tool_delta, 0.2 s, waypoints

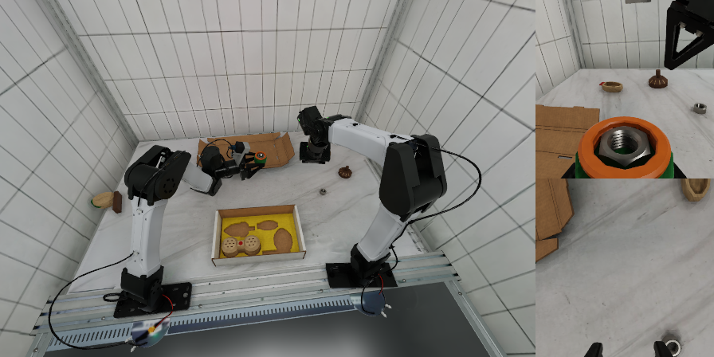R 166 541 570, 8 89 46, 99 -3 -11, 33. L -32 556 581, 94 0 35, 34 10 -93, 48. Camera 675, 0 75 66, 100 0 0

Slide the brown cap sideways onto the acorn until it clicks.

R522569514478511541499 L486505499499496495489
